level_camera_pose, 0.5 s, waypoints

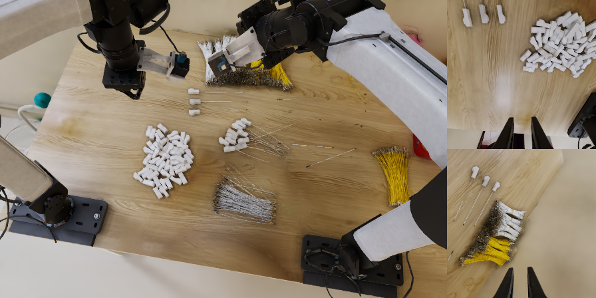R 41 475 437, -40 75 53, -48 -66 58, 17. L -179 554 376, -3 100 -2, 0 -2 -100, 20. Camera 704, 0 91 41, 100 0 0
R510619359460575553452434558017 L455638344497600498500498400020

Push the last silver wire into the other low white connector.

R510619359460575553453434558017 L456637345499600499499499400021
